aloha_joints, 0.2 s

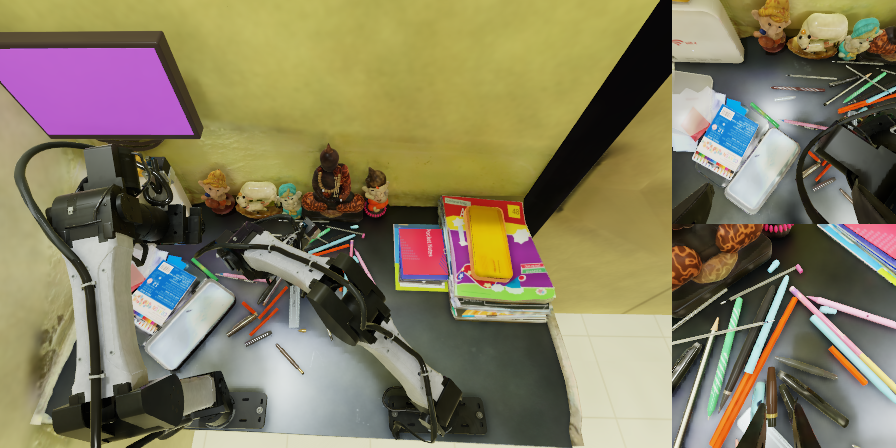R joints 56 137 117 -82 42 105, 332 60 80, 47 -49 -73, -71 -71 2, 16. L joints 13 77 98 -84 6 10, 276 281 309, 47 0 -88, 3 -100 1, 92. Camera -90 -41 906, 53 3 -84, 2 -100 -2
[0.235, 1.351, 1.713, -1.462, 0.112, 0.183, 1.00, 0.976, 2.396, 2.046, -1.425, 0.739, 1.840, 0.17]

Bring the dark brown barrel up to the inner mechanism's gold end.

[0.235, 1.351, 1.713, -1.462, 0.112, 0.183, 1.00, 0.981, 2.410, 2.007, -1.348, 0.741, 1.813, 0.16]
